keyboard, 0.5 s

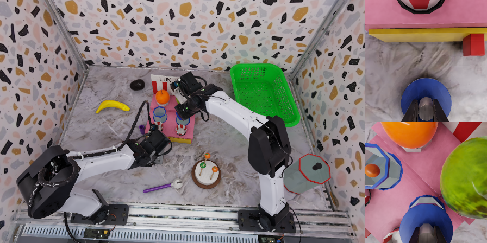R 17 727 498, -26 90 36, 79 -1 61, 15. L -104 813 345, 6 89 45, 99 0 -13, 16. Camera 843, 2 85 53, 100 -2 0

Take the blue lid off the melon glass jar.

R> d17 r50 s3 k2 e1 l2 x7 L> x7
